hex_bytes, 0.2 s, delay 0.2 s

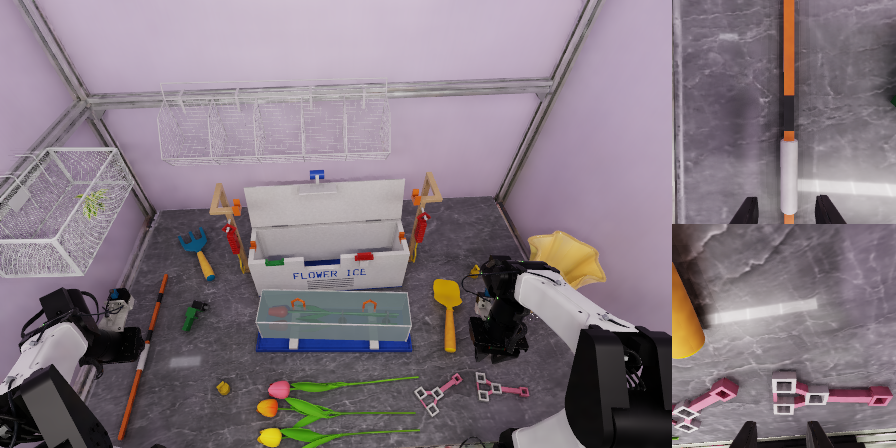R 319 746 281, -3 98 -21, 99 0 -12, 31. L -458 745 305, -4 94 35, 100 1 9, 35. Camera 809, -1 74 67, 100 1 0

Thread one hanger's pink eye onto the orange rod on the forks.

7E78138BC8087EB814A7A80B7F789F80680A802B66
